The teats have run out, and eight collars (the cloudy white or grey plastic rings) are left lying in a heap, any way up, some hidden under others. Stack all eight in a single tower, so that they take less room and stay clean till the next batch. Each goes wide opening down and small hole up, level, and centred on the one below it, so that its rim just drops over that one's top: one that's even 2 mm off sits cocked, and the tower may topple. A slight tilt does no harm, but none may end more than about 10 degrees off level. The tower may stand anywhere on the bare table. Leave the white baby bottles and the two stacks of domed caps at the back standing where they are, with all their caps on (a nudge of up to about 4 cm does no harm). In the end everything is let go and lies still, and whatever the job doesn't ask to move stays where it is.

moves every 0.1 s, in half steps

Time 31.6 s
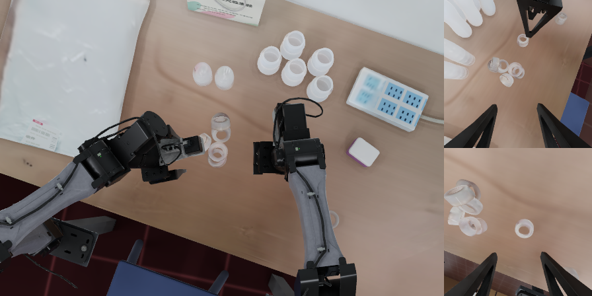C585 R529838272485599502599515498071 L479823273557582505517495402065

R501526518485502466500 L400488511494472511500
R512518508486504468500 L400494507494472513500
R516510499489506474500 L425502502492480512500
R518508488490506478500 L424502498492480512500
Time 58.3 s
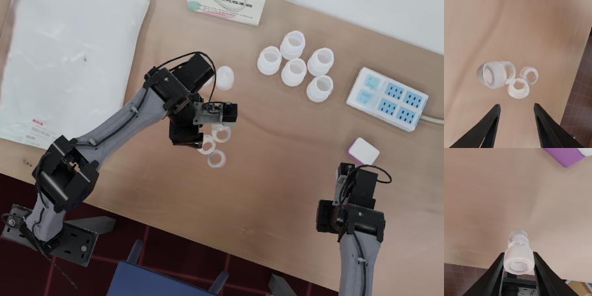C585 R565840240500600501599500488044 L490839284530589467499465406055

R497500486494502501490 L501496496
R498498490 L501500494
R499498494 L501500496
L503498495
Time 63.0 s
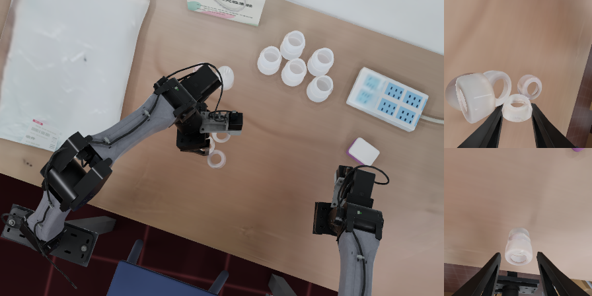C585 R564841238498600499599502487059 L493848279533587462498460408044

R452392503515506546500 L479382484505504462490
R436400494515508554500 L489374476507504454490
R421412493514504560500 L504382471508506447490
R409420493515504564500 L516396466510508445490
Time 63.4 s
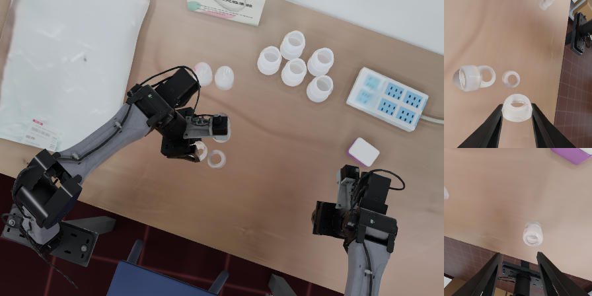C585 R559830239481598505597520483059 L490836275545581462493461408044

R406420498517504566500 L520406466509506443490
R403414503519506566513 L523402463511506443490
R402408507521506565513 L527394462513506440490
R400404507523508567507 L531386461512504438490
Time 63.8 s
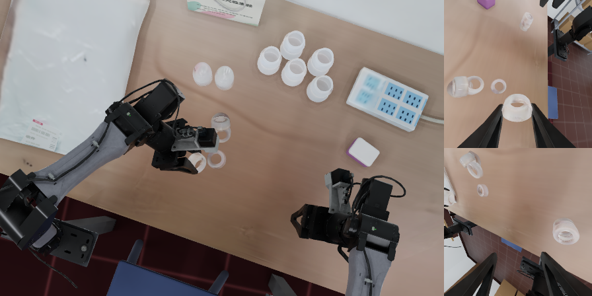C585 R547823238456589511587545483071 L489828268560570461484463408044

R400402507521510567500 L530384457511504439490
R395400506522510569500 L530384453511504441490
R393404503518510570500 L530382453511504441490
R394408500516510570500 L528382454511504439490
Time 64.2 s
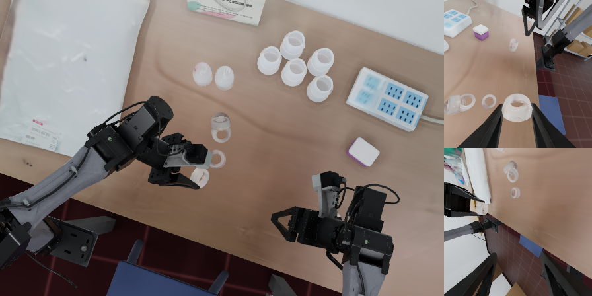C585 R533812239433571521569570484071 L491816259575554462474471408044

R399410505518510570500 L528382454509502439490
R405408514522510569500 L527382458511502439490
R408408518524510571500 L525380461511502439490
R408406522526508570500 L523380463512502437490
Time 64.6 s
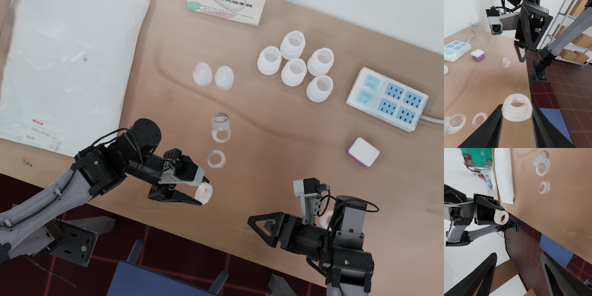C585 R520805238419552528550585483071 L493808252583539461468476408044

R409404526526508570500 L520382466512502437490
R436412527525504554500 L516398479512500449490
R445410531526504550500 L513400483512500449490
R451412530528502548500 L509404486513498451490
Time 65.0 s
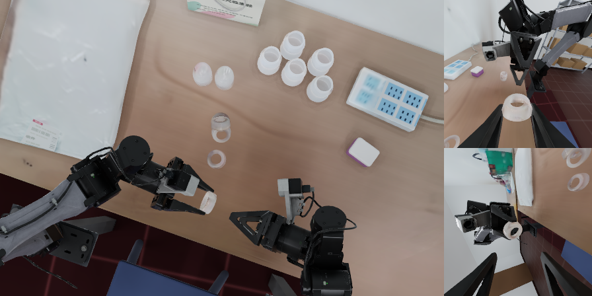C585 R509801241412530536526595484071 L496801247589523460464483409044

R449418518527500544500 L506410480513500453490
R466422515527500533500 L504416487512498459490
R474420515530502527500 L503418493513498461490
R478430514529504523500 L501424496514496465490
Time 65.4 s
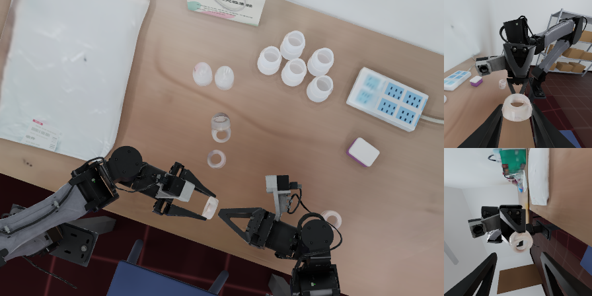C585 R502796243408513537509599487071 L497797244591512459461488409044

R478444510524502520500 L499430494512496467490
R480454510521502516500 L499436494511496471490
R488458511521504512500 L500442498511496473490
R489462508520504508500 L500444500510494478490
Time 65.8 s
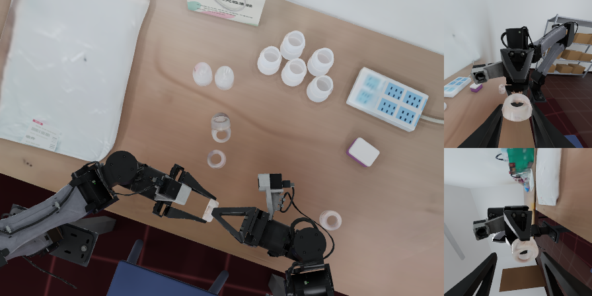C585 R499793243408506538503599490071 L497794243591507459459491409044

R489468508518502507500 L500450502510494480490
R489472508517502505500 L498456502509494482490
R489476508515500503500 L499456504509494484490
R491474506517500503500 L499458504509494484490
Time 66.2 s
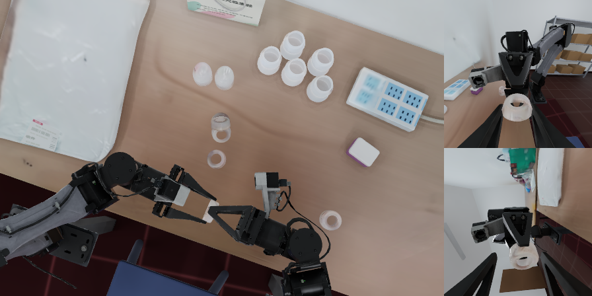C585 R497793244408505538502599490071 L497793243591505458459493409044

R495472505517500503500 L499460504508494486490
R497470505517500505500 L499466504506494489490
R499468504517500505500 L501478504505496493490
R498468502517500503500 L503490504
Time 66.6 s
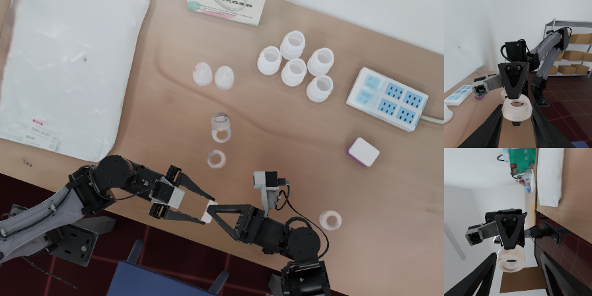C585 R496793245408505539501600490071 L496789243592501460460498408044

R498470500517500503500 L503496504
R500472500517500503500 L503496504
R500474500515500503500 L502496502
R500480500511500502500 L502496502
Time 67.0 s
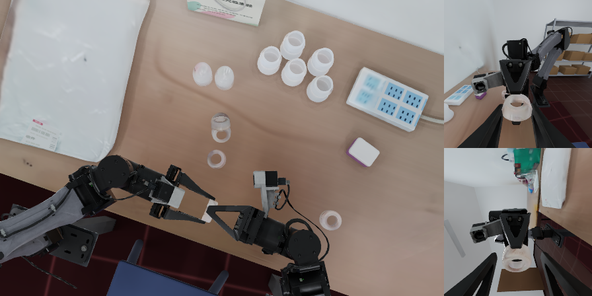C585 R496790245408502539500600496071 L496789243592501460460498408044

R500488500506500501500 L502496502
R500492500
R500494500
R500496500
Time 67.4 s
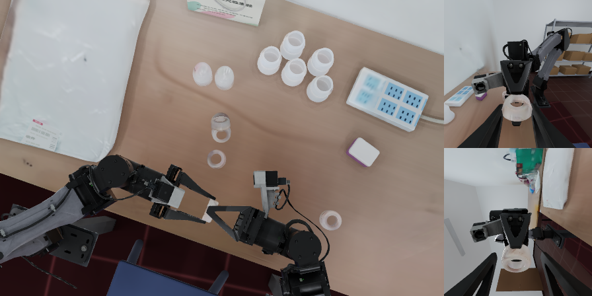C585 R496790245408501539500600497071 L497788243592501460460499408044

R500496500 L500504500
R500496500 L500504500
R500496500 L500506500
R500496500 L500506500
R500496500 L500504500
R500496500
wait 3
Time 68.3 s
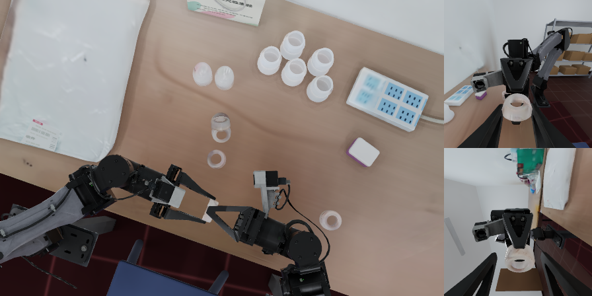C585 R496789245408501539500600498071 L497788243592501460460498408044

hold
R500502500500500500461
R500502500500500500461
R500502500500500500479
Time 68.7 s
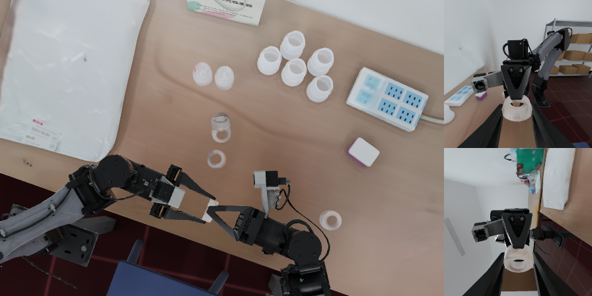C585 R496789245408501539500600497044 L497788243592501460460499408044

R500500500500500500490
R500500500500500500490
R500500500500500500490
L500502500498500500527
L500502500498500500527
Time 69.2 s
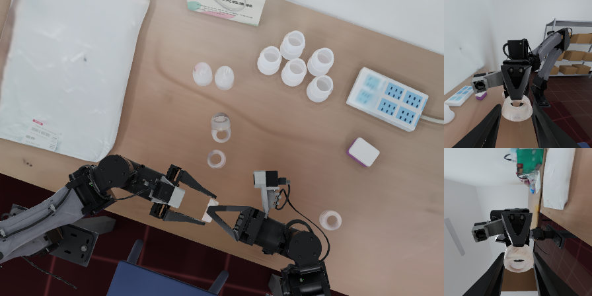C585 R496789245408501539500600497044 L497788243592501460460499408060

R506500497 L496502503498500500518
R509500496 L493502503
R525506491498498492490 L485502507
R540516488495496483490 L477502507
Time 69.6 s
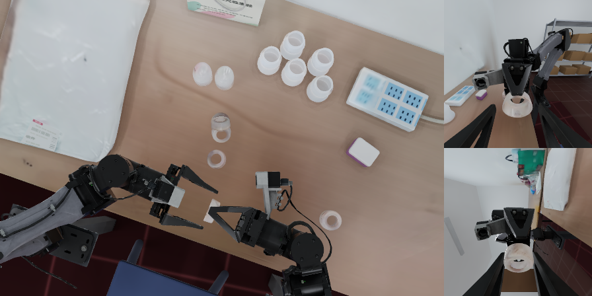C585 R498788245408501540501600499044 L496788244592501461461499408069

R558530485488494468490 L464506513499496506500
R564544475481488457490 L450510514498492511500
R563564469474484450490 L436520518496484523500
R561586460466482450490 L429534522492478532500
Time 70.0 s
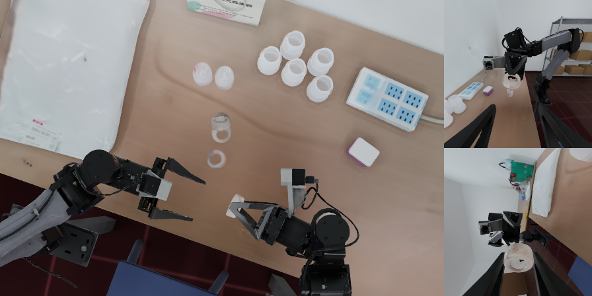C585 R508786247411516544519598503044 L491785248594503466466499406069

R565604455459480447490 L428552526490474543500
R570606450457480447490 L431560532487470547500
R575600447461482446490 L434560535487468547500
R576594442463482446490 L430556538489468547500
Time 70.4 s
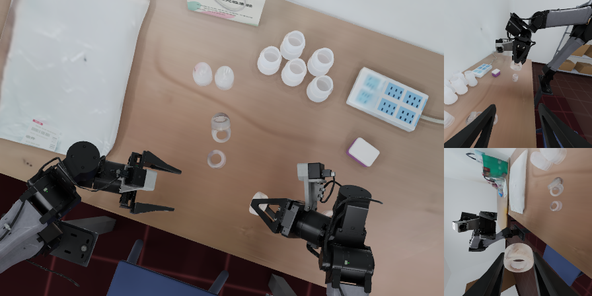C585 R521797248420548537549587493044 L480791253596522482484489402069

R548572442468484463490 L448544524492478534500
R549564446469486465490 L446542525494478534500
R556562452469488465490 L440542526494478534500
R548550462472492473490 L447528522497480527500
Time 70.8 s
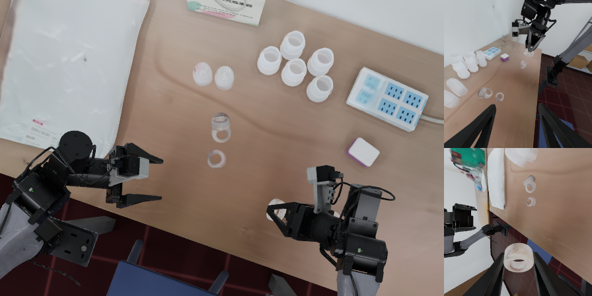C585 R531805245431566530567574491044 L472797259592538493499484401069

R554554465470494471490 L441526524497480527500
R560558462469492467490 L435530523496478531500
R548548466471494475490 L445524521497482525500
R554552465470496469490 L439528522497480527500
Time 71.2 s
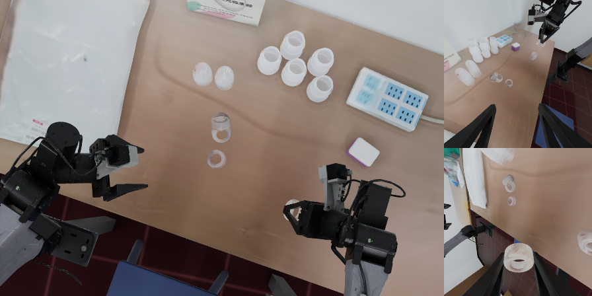C585 R539811244444579525579560489044 L464801264587550503513483402069

R560554462469494465490 L433534523496478531500
R548544464473496475490 L447526519497482525500
R554550465470498471490 L443528521497482527500
R558556462469496465490 L439534524494480532500
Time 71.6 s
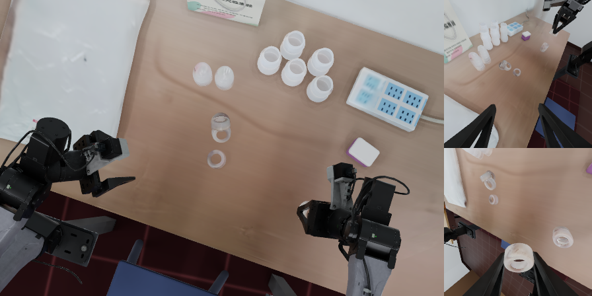C585 R548817243459589520589543488044 L455804268579561512526485405069

R566570463467496457490 L427538535493472536500
R569574466469496455490 L427538533491472538500
R551562470473498467490 L446530517493480528500
R544566467473498468490 L450528516493482528500
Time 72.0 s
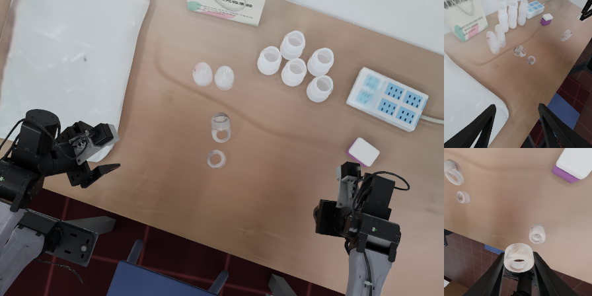C585 R558823242480597513597522487044 L446809274565573520541488410069

R536568466472498469490 L454524515495482525500
R532570465472498471490 L454522517495480525500
R526564468473498477490 L458520516495480525500
R520556468476500482490 L464516513494480524500
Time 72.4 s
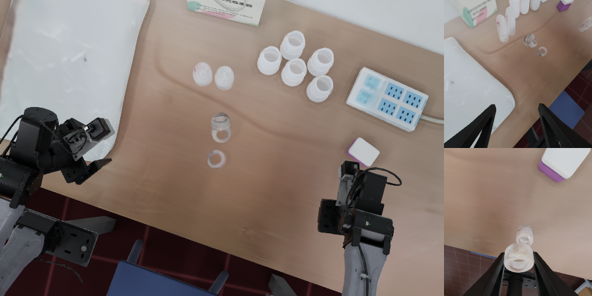C585 R562828242494599509599507488044 L440812277554581525550493413069

R514548469477502486490 L468512512494482520500
R508546466478502490490 L473512509493482518500
R506544466478502492490 L477510507492484514500
R501544463479504496490 L479510506492482514500
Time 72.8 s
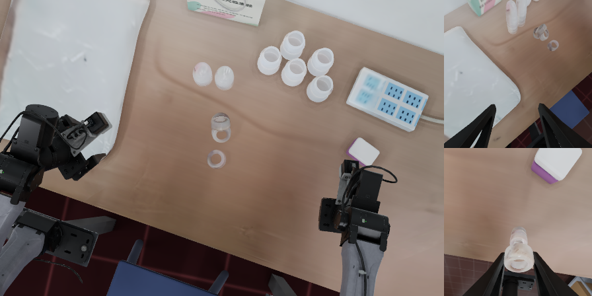C585 R564830242501600508599500489044 L437813279546585527555497417069

R497542464480504500490 L479508506494482513500
R495540464480504502490 L480508504494482513500
R493536465480504504490 L486506501494488509500
R493534465480504504490 L491504498495490505500
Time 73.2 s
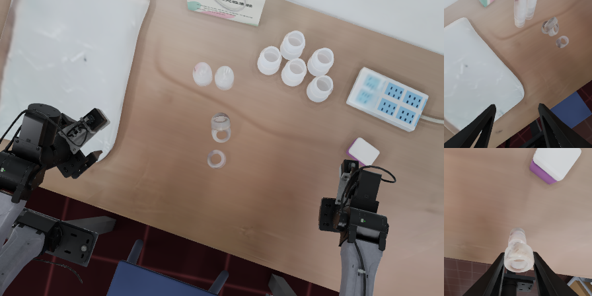C585 R565831242503600508599498490044 L434815280538588529560500420069

R493534463478504504490 L495502497494494501500
R493534463478504504490 L497502496496494499500
R492534461478504504490 L499500496496496499500
R494526467482504503490 L499500496496496499500
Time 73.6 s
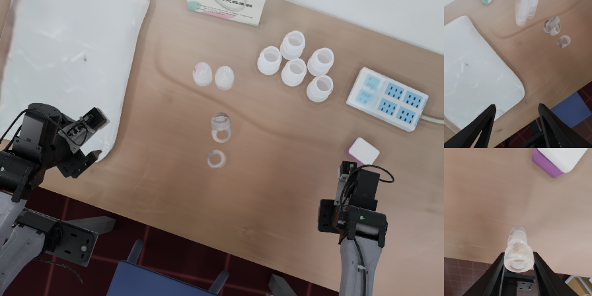C585 R565834240502600503599499490044 L433815280537588529561500421069

R496514478488504502490 L499500496
R497504484492504502490
R497502486494504501490
R498500488494502501490
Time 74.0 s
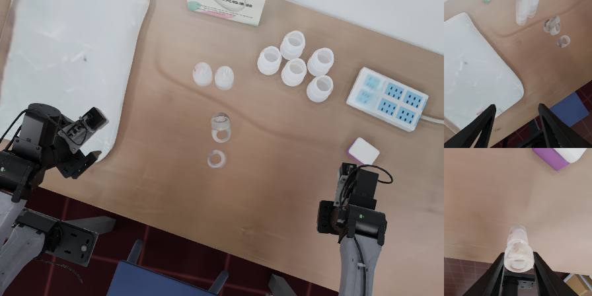C585 R565835239501600501599499488044 L433815280537589528562499422069

R498500488
R498500492
R499500496
hold
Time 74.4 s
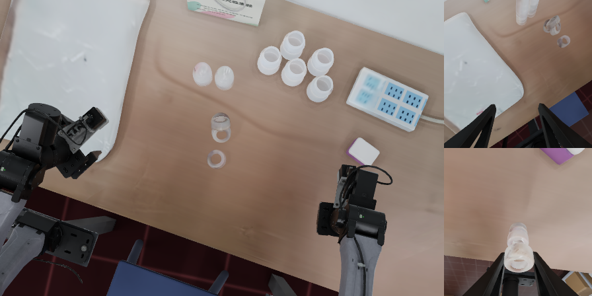C585 R564836238501600499599499488044 L433815280537589528562499422069

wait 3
R500506500
R500510500
R500516500
R499520504
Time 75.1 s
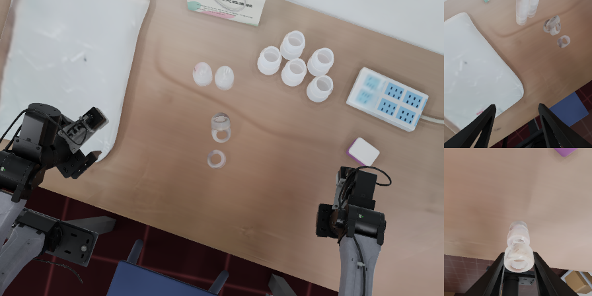C585 R564837236500600497599499488044 L433815280537589528562499422069

R502516510
R503514516508500498490
R504512520510500498490
R504512520510500498490
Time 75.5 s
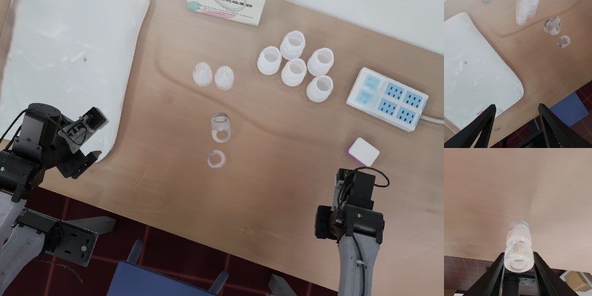C585 R564839235500600495599499488044 L433815280537589528562499422069

R504510520510500498490
R504506520510500498490
R504504520510500498490
R503502518510500498490
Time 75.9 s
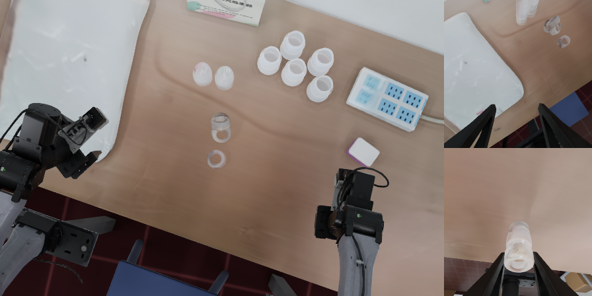C585 R564840236500600496599499488044 L433815280537589528562499422069

R503502518510500498490
R503502518510500498490
R503500516508500498490
R502498512506500499490
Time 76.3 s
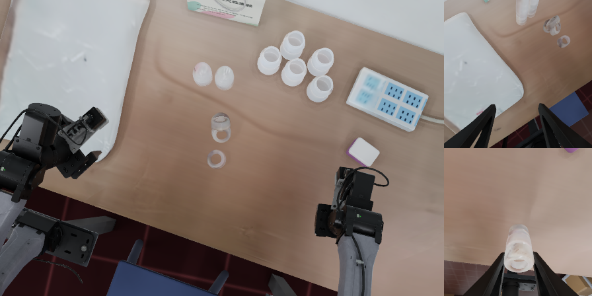C585 R564840237501600498599499488044 L433815280537589528562499422069

R502498508
R501498504
hold
hold
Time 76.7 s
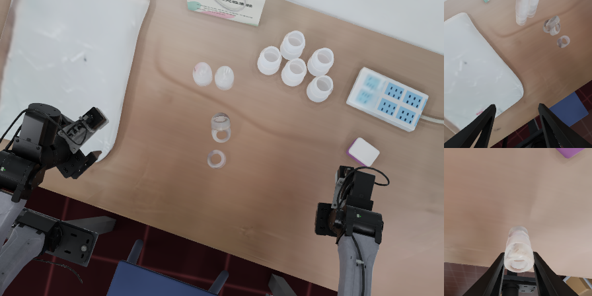C585 R564840238501600500599499488044 L433815280537588528562499422069

hold
R500498500500500500519
R500498500500500500519
R500498500500500500513
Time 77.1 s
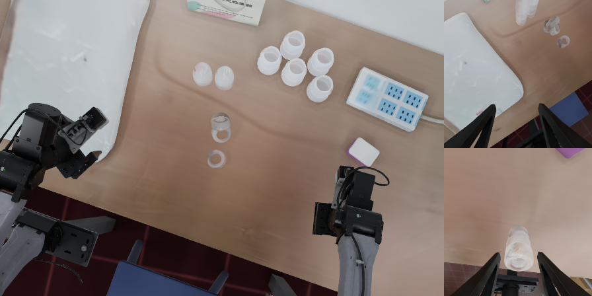C585 R564840238501600500599499488061 L433815280537588528562499422069

hold
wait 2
R500492500500500500507
R500486500500500500507
R498472500
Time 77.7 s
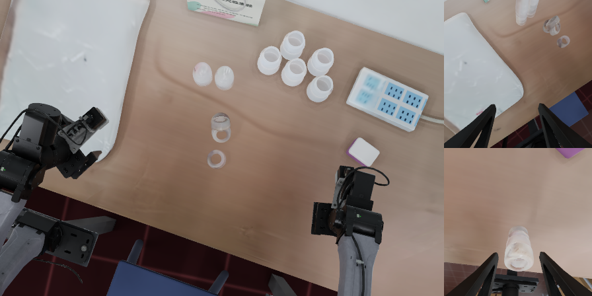C585 R564840238501600499599499488067 L433815280537588528562499422069

R498458500
R487444507500504500500
R476438511500508500500
R450446518500516500500
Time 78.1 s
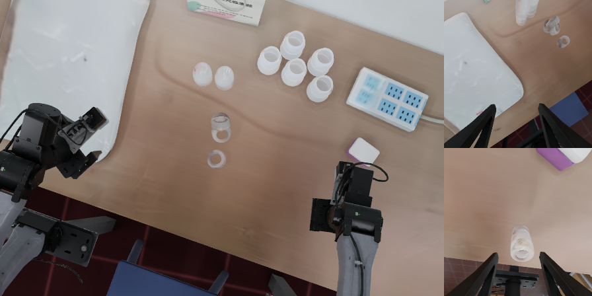C585 R562834241502600501599499487067 L433815280537588528562499422069

R433454523498524500500
R446470515496522501500
R447486519494526501500
R443502521492530502500
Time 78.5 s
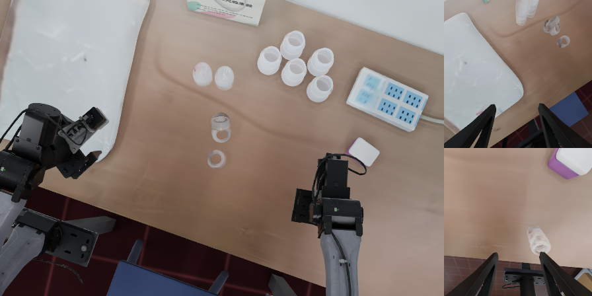C585 R552830245501600503598499479067 L433815280537588528562499422069

R440504526492528502500
R433504533496526501500
R434504537498528500500
R430506540498528500500
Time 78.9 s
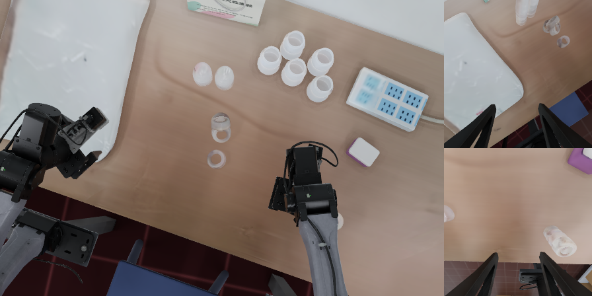C585 R541832250501600501595499470067 L433815280537588528562499422069

R427508545498528500500
R428508547500530500500
R426508549500530500500
R426512547500530500500
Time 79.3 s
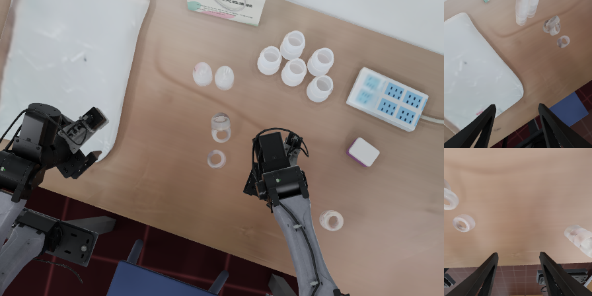C585 R530833256501600501592499462067 L433815280537588528562499422069

R426514549500528500500
R428518547500528498500
R428522547500528498500
R429524544498528498500
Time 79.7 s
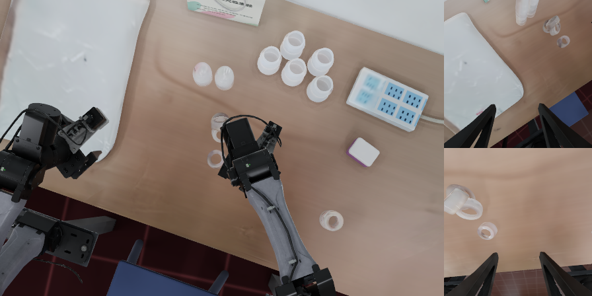C585 R517835263501600502588500452067 L433815280537588528562499422069

R438524539498526498500
R447524531498526498500
R458522523495524497500
R465520519495520497500
